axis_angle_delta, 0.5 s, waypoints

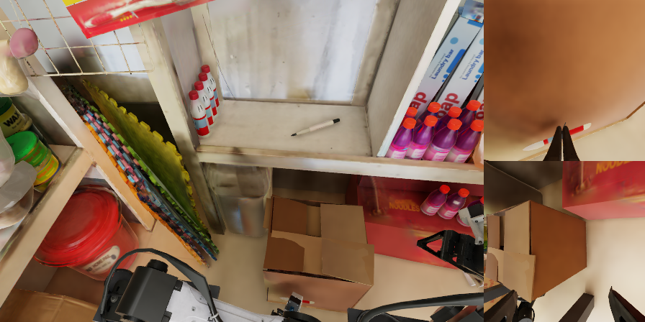R 236 -340 379, 42 51 -75, -1 -82 -57, 89. L 137 -37 131, 89 -30 -33, -31 -95 2, 0. Camera -85 1 1038, 63 19 -75, 18 -98 -10

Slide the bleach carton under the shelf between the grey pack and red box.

right position: 0.0 0.0 0.0; rotation: -0.32 0.93 0.18 0.1; gripper: 9.0
left position: 2.8 0.0 0.7; rotation: -0.01 -0.42 0.91 7.3
